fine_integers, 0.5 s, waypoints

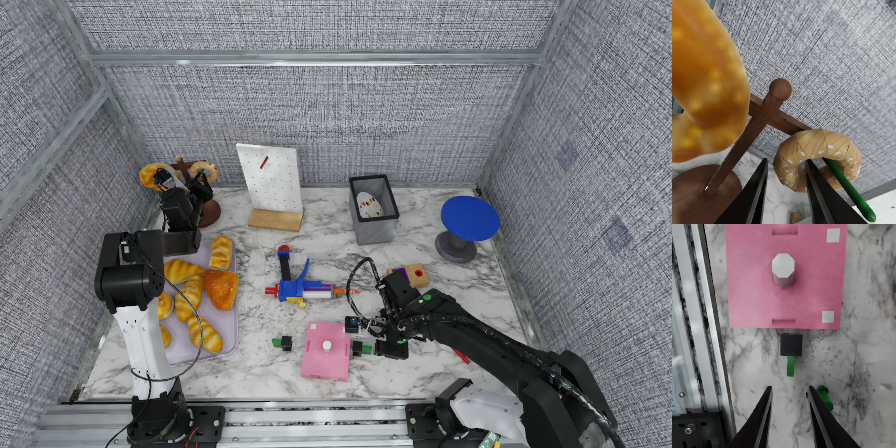R 153 -146 67, 3 36 -93, 100 -9 0, 36. L 615 360 177, 100 8 -2, 8 -81 58, 36. Camera -128 -44 878, 63 -1 -78, -1 -100 0
15343,-14633,6746,-21205,-19332,-3893,3562,61522,36008,17704,18890,6908,18994,3590

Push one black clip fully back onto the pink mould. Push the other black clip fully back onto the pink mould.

15363,-14652,6775,-21196,-19226,-3920,3592,58327,35684,17939,18956,7007,18940,3570
